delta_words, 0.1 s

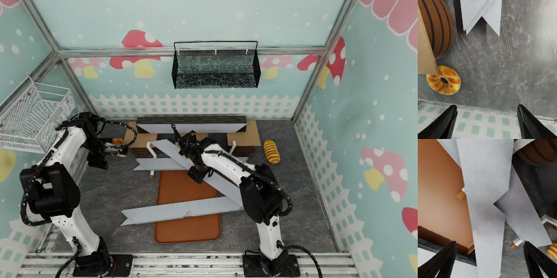R -15 791 464, 7 96 29, 59 -27 76, 85. L -441 765 508, 0 99 16, 1 16 -99, 78. Camera 894, 0 78 63, 100 0 0

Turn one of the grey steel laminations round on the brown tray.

R right 1 down 9 away 3 tipaway 0 close 7 L tipaway 0 close 1
